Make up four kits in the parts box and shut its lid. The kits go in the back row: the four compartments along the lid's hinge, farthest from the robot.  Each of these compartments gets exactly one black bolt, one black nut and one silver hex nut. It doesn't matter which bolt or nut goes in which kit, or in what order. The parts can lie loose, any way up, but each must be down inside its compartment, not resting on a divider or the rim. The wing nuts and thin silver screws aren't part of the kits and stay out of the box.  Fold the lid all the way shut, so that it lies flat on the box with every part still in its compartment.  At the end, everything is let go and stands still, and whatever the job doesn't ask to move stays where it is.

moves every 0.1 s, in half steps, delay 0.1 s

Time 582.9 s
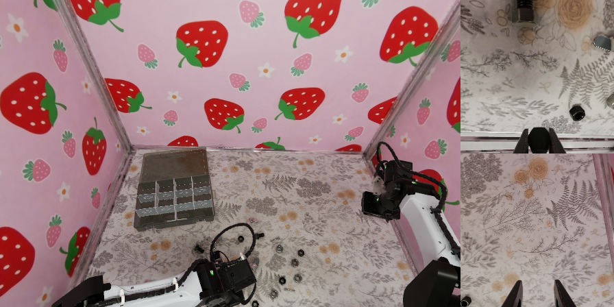C548 R612685348509595531596500472031 L496707290523597509594476525020

L429460561493454484490
L409498574478440499490
L394516595468426505490
L390506603468420501490
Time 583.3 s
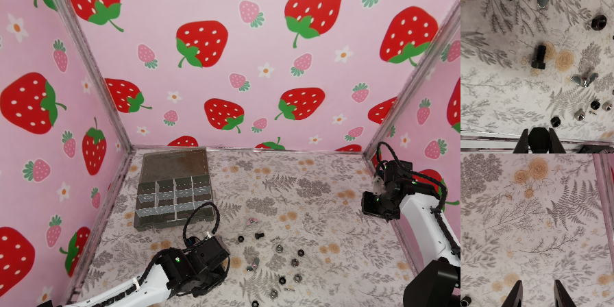C548 R612685348509595531596500472031 L484700303528595517580468550020

L395486613474420495490
L401474618480422493490
L403478620484430495490
L401480618486434495490
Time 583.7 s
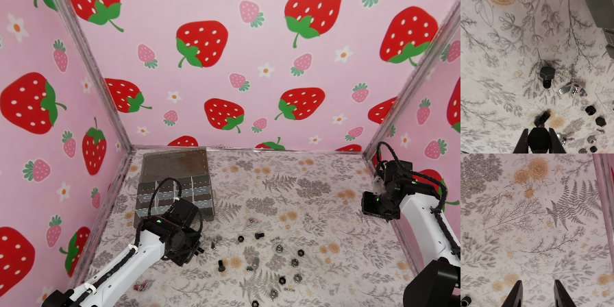C548 R612685348509595531596500472031 L465699324518597516549477584020

L401482618490442496490
L399480621492446498490
L399482621494454500490
L397482621496458502490
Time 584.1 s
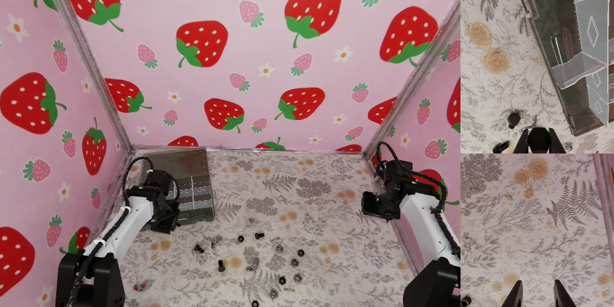C548 R612685348509595531596500472031 L447697346513598517519481596020

L391484619496462504490
L389484619496464506490
L391486615496466506490
L393488611494470506490
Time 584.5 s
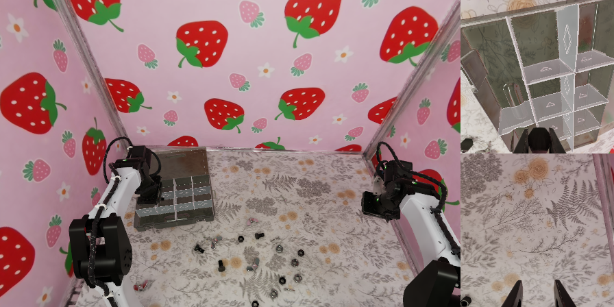C548 R612685348509595531596500472031 L429695370507598520500480598020

L408498588492474506490
L421508570488478505490
L449532530482484503490
L468550511478490499490
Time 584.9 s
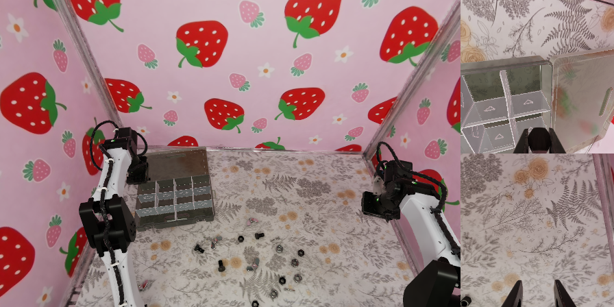C548 R612685348509595531596500472031 L413695389500597522488478597020

L487574487474492497490
L495584482474494495490
L497582480476494495490
L497576484478496495490
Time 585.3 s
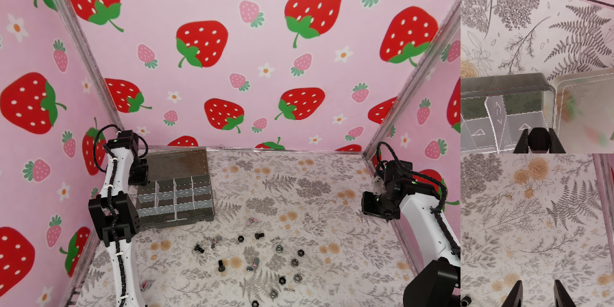C548 R612685348509595531596500472031 L411706390501599512487488598020

L495556488484496497490
L496536492488496499490
L496514490492496498490
L496502492496496498490
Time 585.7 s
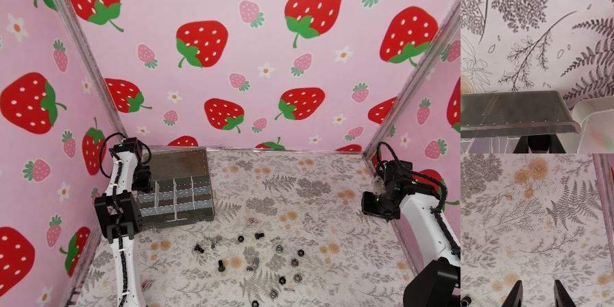C548 R612685348509595531596500472031 L411715390502600504487496599020

L498502490496496498490
L497502488494496498490
L497502488494496498490
L498502490496496498490
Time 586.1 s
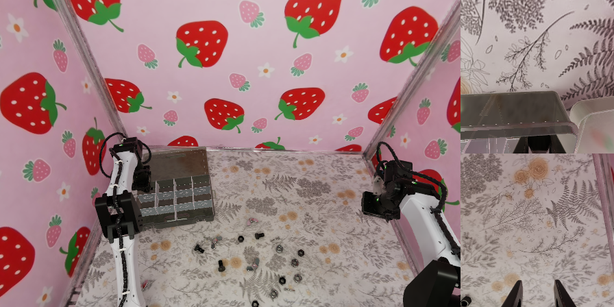C548 R612685348509595531596500472031 L411715390502600504486496599020

L498504492
L498504492
L500504494
L502504494
